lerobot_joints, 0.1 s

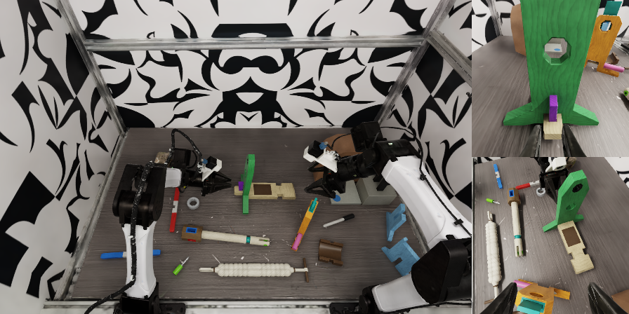R joints 6 86 82 -64 -43 -56, 309 -153 246, 19 70 -69, 96 -29 -3, 71. L joints -6 127 73 0 75 53, 411 91 77, 1 -98 -22, -100 -2 3, 20. Camera -126 59 882, 63 0 -78, 0 -100 0
{"right_j1.pos": 6.2, "right_j2.pos": 86.0, "right_j3.pos": 81.6, "right_j4.pos": -63.8, "right_j5.pos": -42.6, "right_j6.pos": -56.5, "right_grip.pos": 79, "left_j1.pos": -5.8, "left_j2.pos": 126.6, "left_j3.pos": 73.1, "left_j4.pos": -0.2, "left_j5.pos": 75.4, "left_j6.pos": 52.7, "left_grip.pos": 22}

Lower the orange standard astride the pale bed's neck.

{"right_j1.pos": 3.2, "right_j2.pos": 76.2, "right_j3.pos": 71.9, "right_j4.pos": -60.9, "right_j5.pos": -40.1, "right_j6.pos": -52.8, "right_grip.pos": 80, "left_j1.pos": -5.8, "left_j2.pos": 126.7, "left_j3.pos": 73.2, "left_j4.pos": -0.6, "left_j5.pos": 75.4, "left_j6.pos": 52.8, "left_grip.pos": 23}
